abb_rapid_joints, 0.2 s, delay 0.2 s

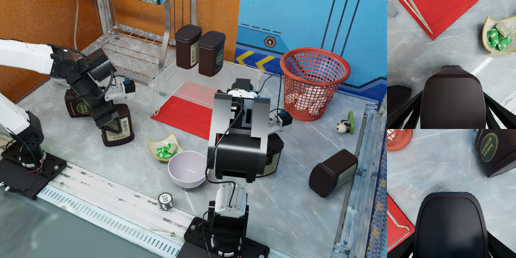R joints 17 76 43 -41 25 59, 268 -296 75, 36 -34 -87, -70 -71 -1, 72. L joints -39 65 39 -40 2 4, 193 144 79, 29 -27 -92, -68 -73 0, 95. Camera -437 -434 807, 66 32 -68, 44 -90 0
T_ROB_R: MoveAbsJ [17.5,75.9,42.6,-41.0,25.1,58.9], vmax, fine, tool0;
T_ROB_R: g_MoveTo 72.1;
T_ROB_L: MoveAbsJ [-38.6,65.1,38.5,-40.0,1.8,3.6], vmax, fine, tool0;
T_ROB_L: g_MoveTo 94.5;

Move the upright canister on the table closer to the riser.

T_ROB_R: MoveAbsJ [17.6,75.9,42.9,-41.7,25.7,59.1], vmax, fine, tool0;
T_ROB_R: g_MoveTo 31.0;
T_ROB_L: MoveAbsJ [-38.5,65.4,38.5,-40.3,1.9,3.7], vmax, fine, tool0;
T_ROB_L: g_MoveTo 95.0;
